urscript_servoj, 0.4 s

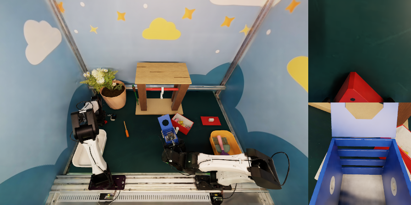R joints 76 75 36 -16 52 35, 204 -71 134, 85 11 -51, 26 -94 23, 74. L joints 18 125 91 -51 -5 96, 402 443 15, 3 12 -99, -98 -16 -5, 55. Camera -105 57 884, 64 -2 -77, 0 -100 2
servoj([1.3273, 1.3148, 0.6364, -0.2856, 0.9160, 0.6029]) # right
rq_move(46) # right
servoj([0.3089, 2.1840, 1.5893, -0.8976, -0.0915, 1.6821]) # left
rq_move(101) # left

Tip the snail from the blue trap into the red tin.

servoj([1.3193, 1.5725, 0.5592, 0.3348, 0.9079, 0.5239]) # right
rq_move(94) # right
rq_move(151) # left
